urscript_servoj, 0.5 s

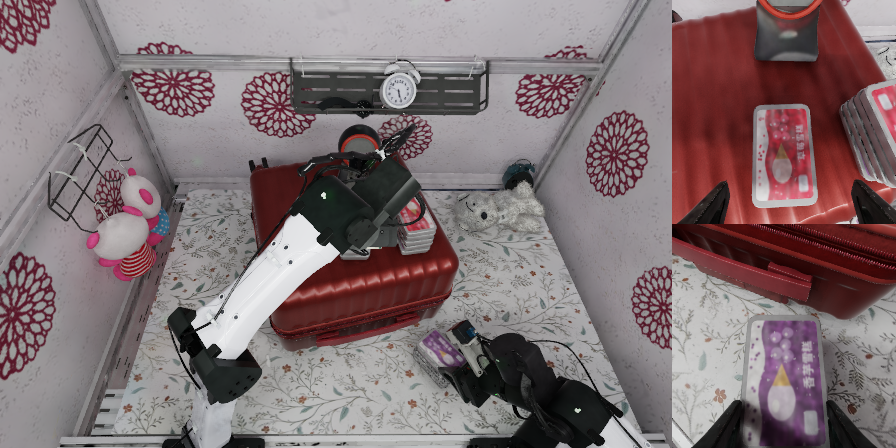R joints 39 27 21 -40 -1 2, 154 -175 104, 54 45 -71, 63 -78 -2, 59. L joints -51 111 136 -85 -28 -41, 322 29 342, 66 -5 -75, -5 -100 3, 86. Camera -121 77 879, 64 -2 -77, -1 -100 1
servoj([0.6804, 0.4724, 0.3712, -0.6976, -0.0203, 0.0290]) # right
rq_move(91) # right
servoj([-0.8855, 1.9396, 2.3801, -1.4842, -0.4883, -0.7156]) # left
rq_move(16) # left

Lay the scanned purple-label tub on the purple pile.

servoj([0.6817, 0.4464, 0.2754, -0.6153, 0.0091, 0.0398]) # right
rq_move(121) # right
servoj([-0.8908, 1.9503, 2.3691, -1.5130, -0.4919, -0.7248]) # left
rq_move(11) # left
